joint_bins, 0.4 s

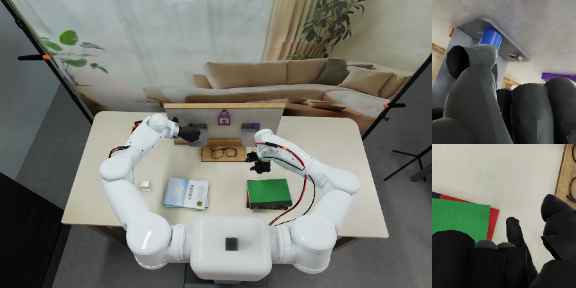R joints -28 -50 13 -93 151 50 -89, 432 -108 134, 37 66 -65, 41 51 75, 38, tips -12 -130 194, -9 -174 193, -20 -127 109, -5 -129 101, 11 -124 92. L joints 14 -51 7 -56 118 -7 57, 602 173 181, 59 -1 -81, -1 -100 1, 0, tips -8 138 178, -19 144 176, -34 122 110, -15 126 104, -3 128 97. Camera -146 24 1277, 52 2 -85, 1 -100 -2

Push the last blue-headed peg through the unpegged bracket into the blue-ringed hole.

130 153 112 104 114 115 128 111 128 128 128 128 128 128 128 128 128 128 128 128 128 128 128 128 128 128 128 128 128 128 0 128 128 128 128 128 128 128 128 128 128 128 128 128 128 128
